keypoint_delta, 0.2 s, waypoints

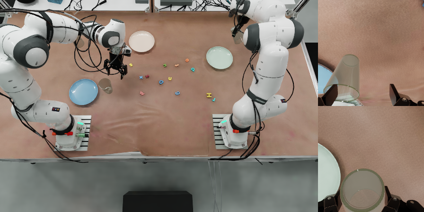R 572 1074 944, 0 100 -5, 62 4 78, 68. L -276 1063 572, -17 85 -50, 95 0 -33, 89. Camera 1193, 1 94 33, 100 -1 0

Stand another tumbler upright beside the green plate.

R489513514575492483545485454 L558487474523525558520525548
